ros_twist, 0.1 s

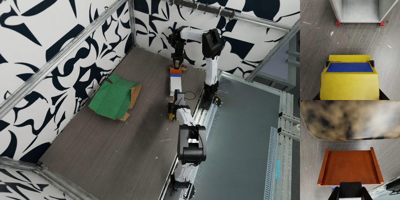R 290 -402 100, -15 33 -93, -93 -37 1, 29. L 186 -102 50, 24 -47 -85, -91 -41 -3, 58. Camera 127 384 944, 22 -45 -87, -90 -44 0

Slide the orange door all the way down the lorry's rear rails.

right_twist: {linear: {x: 0.000, y: 0.000, z: 0.000}, angular: {x: 0.00, y: 0.00, z: 0.00}}
right_gripper: {position: 0.015}
left_twist: {linear: {x: 0.009, y: -0.020, z: -0.002}, angular: {x: 0.02, y: -0.03, z: -0.02}}
left_gripper: {position: 0.045}
